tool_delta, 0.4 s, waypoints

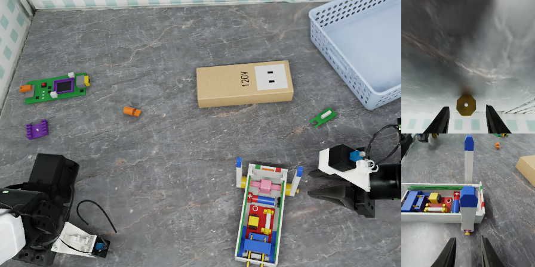R 148 649 235, -85 49 17, 19 -2 98, 30. L -360 682 160, -47 88 9, -18 0 -98, 44. Camera 713, -8 88 47, 100 9 0

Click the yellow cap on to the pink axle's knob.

R500500500500500500501 L496499512501497500501
